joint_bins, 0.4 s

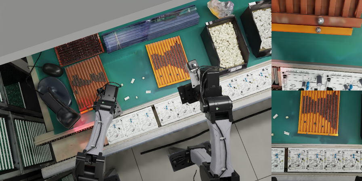R joints -13 77 98 -83 -5 -13, 280 -277 316, 46 -2 -89, 1 -100 2, 92. L joints -29 109 79 -59 1 -35, 312 62 65, 1 -1 -100, 11 -99 1, 26. Camera 149 -5 1337, 18 -6 -98, -33 -94 0

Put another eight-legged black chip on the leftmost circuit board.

128 128 128 128 128 128 255 147 159 181 107 128 132 74
